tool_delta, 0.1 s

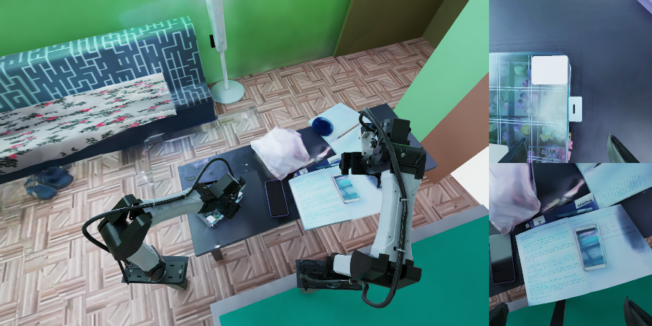R 342 683 410, 0 88 47, 100 0 -1, 92. L -65 938 386, 27 92 28, 75 -1 -67, 63. Camera 993, -1 85 52, 100 1 0

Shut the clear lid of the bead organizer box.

R500500500500500500500 L478495513502493498501
